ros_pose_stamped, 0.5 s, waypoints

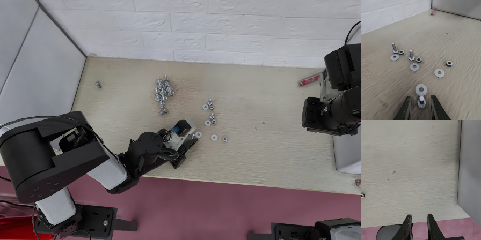R 261 -271 149, 24 -3 -97, -11 -99 1, 23. L 249 18 22, 60 -69 -40, -75 -66 0, 28. Camera -4 1 703, 41 7 -91, 9 -100 -4
right_pose: {position: {x: 0.2609, y: -0.2709, z: 0.1491}, orientation: {x: 0.991, y: -0.054, z: 0.124, w: 0.010}}
right_gripper: {position: 0.0230}
left_pose: {position: {x: 0.2488, y: 0.0183, z: 0.0217}, orientation: {x: 0.761, y: -0.347, z: 0.499, w: 0.227}}
left_gripper: {position: 0.0278}

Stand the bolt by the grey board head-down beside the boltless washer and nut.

right_pose: {position: {x: 0.2610, y: -0.2709, z: 0.1490}, orientation: {x: 0.991, y: -0.054, z: 0.124, w: 0.010}}
right_gripper: {position: 0.0218}
left_pose: {position: {x: 0.2567, y: 0.0535, z: 0.0867}, orientation: {x: 0.775, y: -0.284, z: 0.526, w: 0.205}}
left_gripper: {position: 0.0276}
